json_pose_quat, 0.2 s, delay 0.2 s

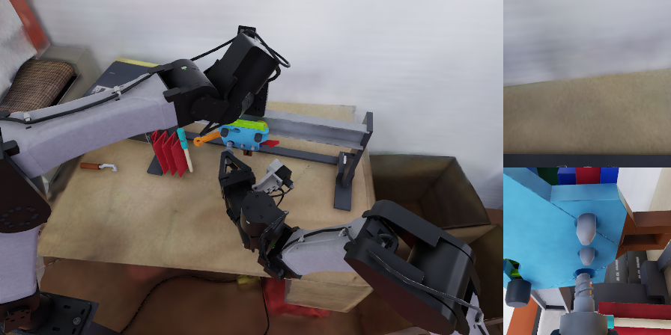R 337 80 140, 87 49 5, 5 0 -100, 25. L 444 53 249, 85 -3 -53, -5 -100 -1, 24. Camera -49 -39 673, 57 10 -81, 17 -99 0
{"right": {"position": [0.337, 0.080, 0.140], "rotation": [0.621, -0.601, 0.340, -0.372], "gripper": 0.025}, "left": {"position": [0.444, 0.053, 0.249], "rotation": [0.007, 0.875, -0.022, 0.483], "gripper": 0.024}}

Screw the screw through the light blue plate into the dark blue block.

{"right": {"position": [0.347, 0.079, 0.139], "rotation": [0.617, -0.604, 0.337, -0.374], "gripper": 0.012}, "left": {"position": [0.442, 0.051, 0.249], "rotation": [0.005, 0.877, -0.026, 0.479], "gripper": 0.010}}
